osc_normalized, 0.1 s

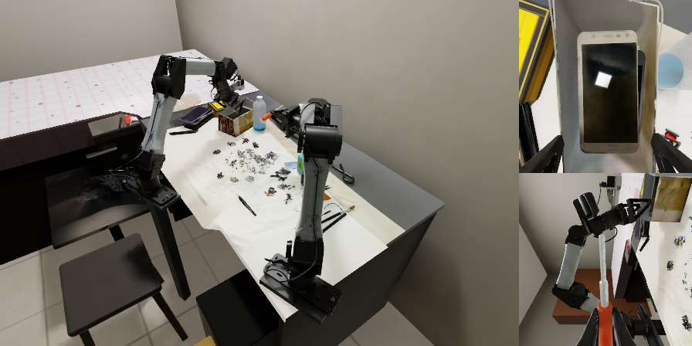R 388 51 233, 9 100 -1, 3 -1 -100, 14. L 526 376 105, 42 4 -91, -1 -100 -5, 88. Camera -391 -467 717, 62 47 -63, 60 -80 0

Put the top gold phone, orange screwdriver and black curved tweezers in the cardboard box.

[0.000, 0.000, 0.000, 0.000, 0.000, 0.000, 1.00, 0.004, 0.001, 0.001, 0.000, 0.000, 0.000, -1.00]
